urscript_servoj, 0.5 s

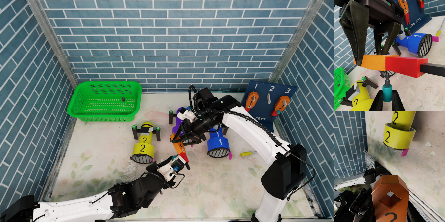R joints 31 105 100 -70 -46 24, 269 -1 230, -22 72 -66, 13 -65 -75, 40. L joints -69 62 32 8 -36 16, 206 26 205, 81 -51 -29, -58 -67 -47, 12. Camera -106 45 886, 63 0 -78, -1 -100 0
servoj([0.5380, 1.8258, 1.7509, -1.2240, -0.8069, 0.4209]) # right
rq_move(148) # right
servoj([-1.2104, 1.0744, 0.5574, 0.1445, -0.6270, 0.2802]) # left
rq_move(223) # left

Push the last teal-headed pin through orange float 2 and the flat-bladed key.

rq_move(255) # right
servoj([-1.2088, 1.1035, 0.5899, 0.1394, -0.6272, 0.2805]) # left
rq_move(255) # left
